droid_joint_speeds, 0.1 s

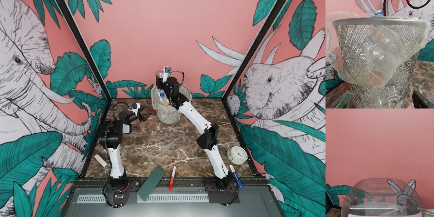R joints 39 136 146 -7 20 8, 573 64 405, 95 30 3, 30 -94 -16, 60. L joints -2 121 56 83 65 -17, 456 166 190, 43 -89 13, -90 -43 2, 78. Camera -101 61 890, 63 -1 -78, -1 -100 0

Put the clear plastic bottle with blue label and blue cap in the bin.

[0.01, 0.04, 0.04, -0.05, 0.08, 0.02, 0.40, 0.00, 0.00, 0.00, 0.00, 0.00, 0.00, 0.13]
